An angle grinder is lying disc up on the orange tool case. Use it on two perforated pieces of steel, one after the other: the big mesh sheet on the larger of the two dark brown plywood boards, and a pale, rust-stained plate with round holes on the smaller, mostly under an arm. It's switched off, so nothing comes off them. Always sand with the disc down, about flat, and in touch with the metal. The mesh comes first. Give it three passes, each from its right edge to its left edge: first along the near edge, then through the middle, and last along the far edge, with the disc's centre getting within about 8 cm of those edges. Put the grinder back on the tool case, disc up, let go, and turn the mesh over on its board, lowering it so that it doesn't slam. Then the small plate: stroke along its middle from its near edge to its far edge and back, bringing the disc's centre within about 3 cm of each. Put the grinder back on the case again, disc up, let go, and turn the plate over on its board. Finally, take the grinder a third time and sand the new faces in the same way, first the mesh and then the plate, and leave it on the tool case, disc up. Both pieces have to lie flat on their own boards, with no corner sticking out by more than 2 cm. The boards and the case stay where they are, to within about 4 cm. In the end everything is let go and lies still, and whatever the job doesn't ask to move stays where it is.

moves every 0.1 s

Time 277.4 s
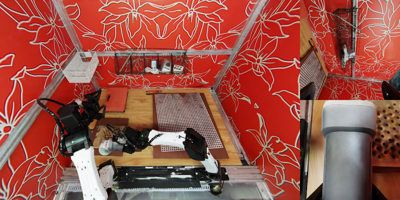C549 R458699326439579506509499600054 L442616358526515595503401514094

R507528505497502495490
R507529518497506495490
R508530530498511495490
R507530540498514495490
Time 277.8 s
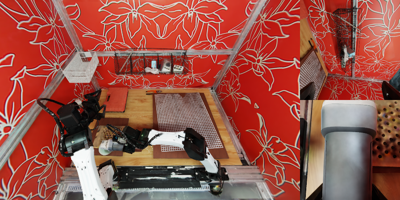C549 R458700326440580506509500600054 L442616358526515595503401514094

R507527551499519495490
R508524561500522496490
R510522568500525495490
R512520570501525495490
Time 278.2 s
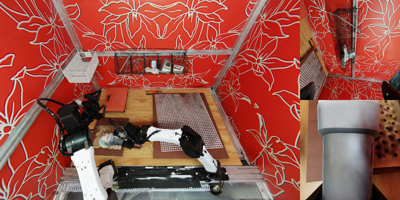C549 R457702337440579511521502598055 L442616358526515595503401514094

R513519569502525494490
R513516565502524494490
R513514559501521494490
R513513555501518495490
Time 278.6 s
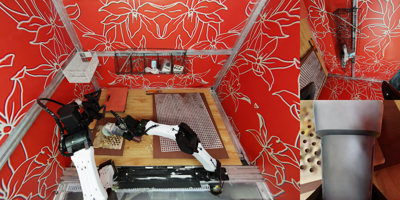C549 R457703352444580521536501593055 L442616358526515595503401514094

R512510540501514496490
R512509527501510496490
R512505507501506495490
R510500492501502495490
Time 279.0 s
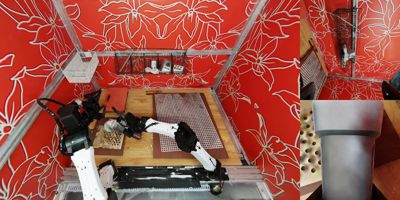C549 R458703357445580524541501591054 L442616358526515595503401514094

R510497480500498495490
R512495472500496494490
R513494460499491494490
R513494449498487493490
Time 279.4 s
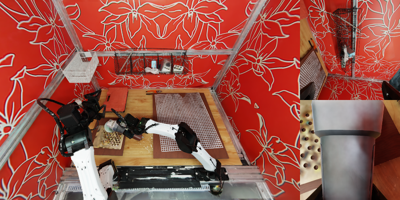C549 R459703354447581525540498592054 L442616358526515595503401514094

R511495442497484493490
R509495439496481494490
R508496437495480494490
R508495438495479494490
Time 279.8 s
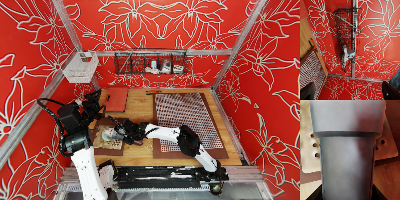C549 R459703341448584517527497596054 L442616358526515595503401514094

R508496439495480493490
R509495440495481493490
R510494443495482493490
R511494446495484493490
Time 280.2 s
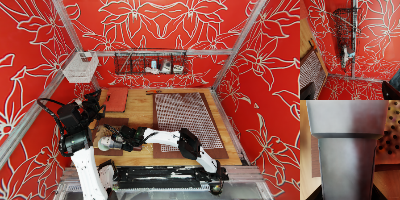C549 R457703329449586510514497599055 L442616358526515595503401514094

R510489458495487495490
R509482469495490497490
R500458478496492503490
R491435485498493509490
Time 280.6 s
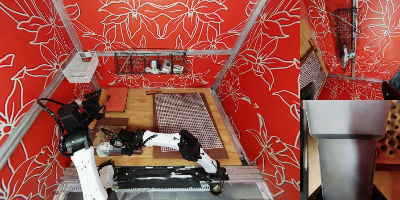C549 R458702323453588504508499600055 L442616358526515595503401514094

R489421489499494511490
R486429492500495513490
R488429495500497512490
R494450495500497508490
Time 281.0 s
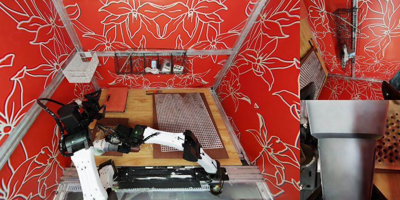C549 R455688322447585504505499600055 L442616358526515595503401514094

R500465494499498505490
R499480494499498504490
R500487494498498503490
R500500500500500500490
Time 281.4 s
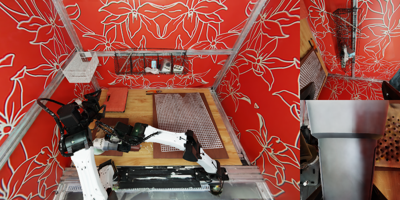C549 R456683322447585504505499600054 L442616358526515595503401514094

R500500500500500500490
R498498500
R497498501
R496497501
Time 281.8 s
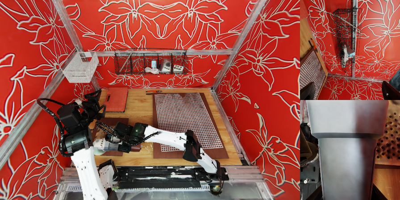C549 R457684322449586503505500600054 L442616358526515595503401514094

R496496501
R495496501
R495496501
R495496501
R495496501
R495496501
R495496501
R503493507495502507490
R510490513490504511490
R516486518485506515490
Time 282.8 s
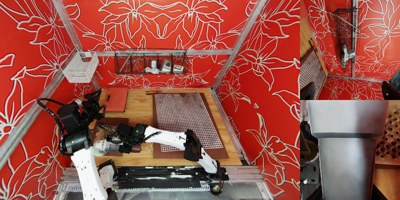C549 R457687321449586500505503600055 L442616358526515595503401514094

R522473526483509519490
R518455532484511525490
R511442532486511531490
R506436527486509534490
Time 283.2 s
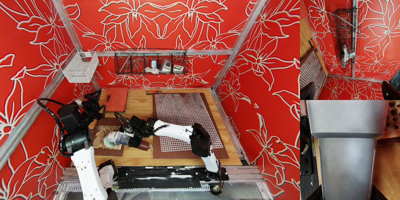C549 R471692333445583495523521595055 L442616358526515595503401514094

R504439520486506534490
R506446515485504533490
R509453513484502531490
R512458514484502529490
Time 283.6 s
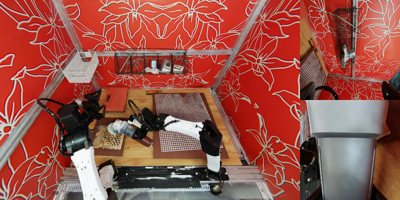C549 R477686341429570493531540586055 L442616358526515595503401514094

R514458516485503529490
R515456518487503529490
R515451517489502531490
R514447517491502532490
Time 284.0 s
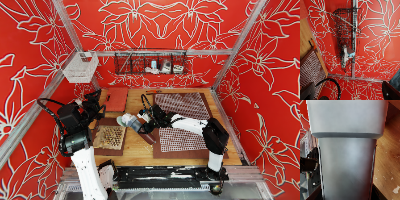C549 R486687350421561495540557571054 L442616358526515595503401514094

R513445516492501533490
R513444514494500532490 L511510505501504500500
R513445513495499532490 L522519511501508499500
R509448507499496528490 L522520511501508499500
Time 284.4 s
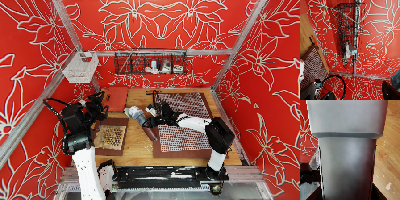C549 R492684358413549500541573555055 L447621360532516593504401516094

R508450505501496527490 L523517513503507499500
R509451503503496525490 L522514514505507499500
R510452503503496525490 L527518516505509498500
R513452506503497525490 L528519517505509498500
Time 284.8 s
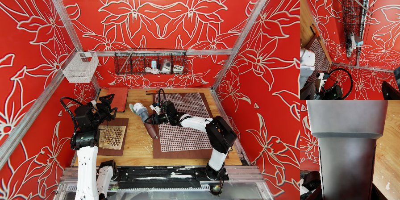C549 R496683363409540503538582542054 L456630364543516589504401516094

R515452509505498525490 L528517518507509498500
R516452510506499524490 L528516518507509498500
R516452510507500524490 L528517519506510498500
R516453510507500523490 L529516518507510498500
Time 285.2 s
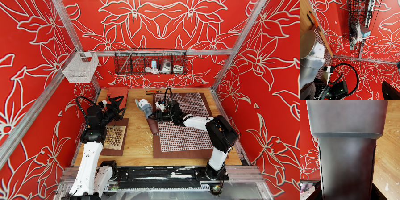C549 R501681369406531510533590529054 L465640369554515583505401515094

R516453509508500523490 L529515517507510497500
R517454509508500522490 L530514516508511497500
R518457510508501522490 L531513516508511497500
R518460510507502521490 L532514515508512497500
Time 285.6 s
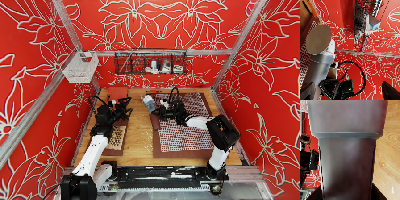C549 R506678374404522515525595518054 L474648374562513578505401513094

R519463510507502520490 L534514514508513497500
R519466510506503519490 L534513513508513496500
R519470511506503518490 L534513512508513496500
R519474511505504517490 L534514511508514496500
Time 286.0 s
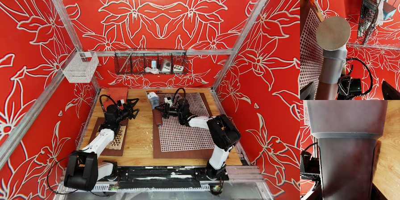C549 R511672379403511521512599504054 L485658381572511568504401511094

R519478511505504516490 L532512510508513496500
R518481509506504514490 L529510508508512496500
R516483507508504512490 L524504505508510496500
R511484504511503509490 L521499504507509496500
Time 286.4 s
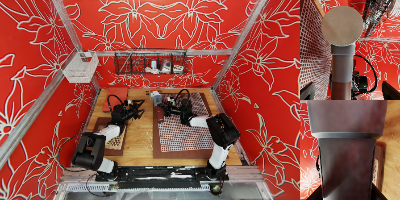C549 R515670383403505525504600494054 L492665384578508562504400509094

R508484501514503507490 L518497503507508497500
R506485499516502506490 L517496503506507497500
R506486499517502505490 L515495503505507497500
R506487500518503505490 L513495503505506498500
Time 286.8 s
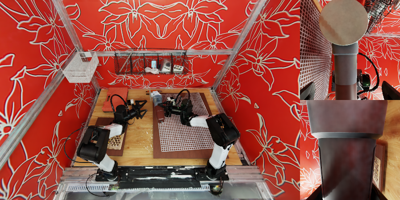C549 R515670383403504524501600491054 L497668385582505557502400505094

R506487500518503505490 L511496503504505498500
R506486501518503505490 L511497502503505498500
R505482502518503505490 L512498502503505498500
R504476503519503506490 L511498502503505498500
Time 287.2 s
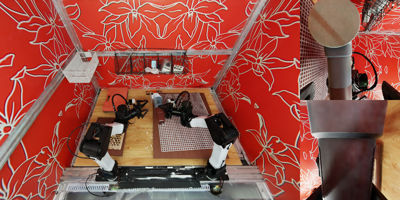C549 R517674382403506525503599489054 L499669386584504554502400504094

R502470501520502507490 L509497501502504498500
R501467500520501507490 L506495500502503498500
R500467498519500507490 L505494500502502499500
R500467497518499507490 L505495500
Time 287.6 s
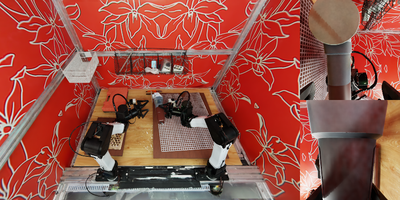C549 R517675383404506528504600491054 L500669387585503553501400503094

R500467497518499508490 L505495500
R500467497517499508490 L505496500
R500467497517499508490 L504497500
R500467497517499508490 L502499500
